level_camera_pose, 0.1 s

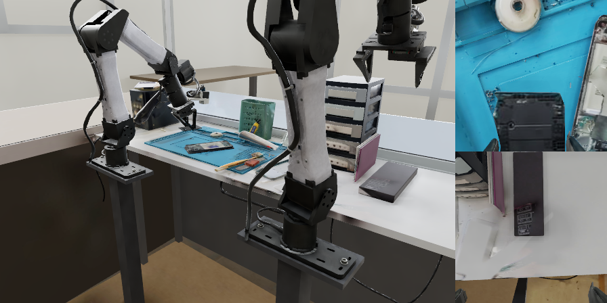R 347 85 715, 29 90 33, 75 0 -66, 92. L -139 309 1183, 32 93 20, 53 -1 -85, 48. Camera 380, 0 33 94, 100 0 0
R587521429529590533575500434092 L465577546532593520553499415048

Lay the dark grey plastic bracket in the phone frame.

L467575539536591519548500412044
